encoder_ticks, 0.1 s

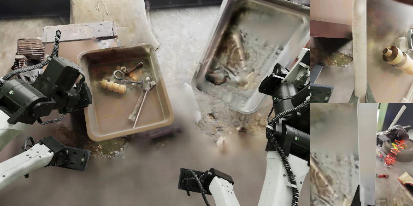R joints -13 60 64 -21 -7 -3, 355 -352 593, 95 -10 -30, -10 -99 2, 6. L joints -25 57 62 -70 2 -53, 194 193 446, 37 -21 -90, 39 -85 36, 6. Camera 21 0 1057, 31 -4 -95, 18 -98 10
1899,2736,2776,1808,1971,2011,6,1762,2694,2758,1249,2070,1445,6

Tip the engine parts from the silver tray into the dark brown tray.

1830,2771,2794,1734,1930,2035,0,1857,2683,2800,1237,2173,1556,0
